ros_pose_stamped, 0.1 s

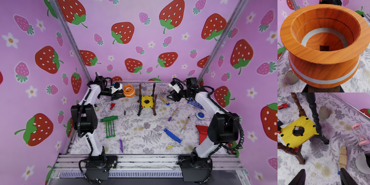R 416 -181 203, 43 64 -63, 79 -61 -8, 50. L 395 167 242, 11 -92 -36, -98 -5 -17, 32. Camera -124 55 882, 64 0 -77, 0 -100 -1
right_pose: {position: {x: 0.4164, y: -0.1805, z: 0.2031}, orientation: {x: -0.820, y: -0.380, z: -0.367, w: 0.221}}
right_gripper: {position: 0.0503}
left_pose: {position: {x: 0.3946, y: 0.1671, z: 0.2419}, orientation: {x: 0.565, y: -0.603, z: 0.456, w: 0.332}}
left_gripper: {position: 0.0319}

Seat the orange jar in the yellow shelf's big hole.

right_pose: {position: {x: 0.4268, y: -0.1952, z: 0.1659}, orientation: {x: -0.848, y: -0.355, z: -0.346, w: 0.186}}
right_gripper: {position: 0.0504}
left_pose: {position: {x: 0.4036, y: 0.1699, z: 0.2046}, orientation: {x: 0.586, y: -0.593, z: 0.423, w: 0.355}}
left_gripper: {position: 0.0000}
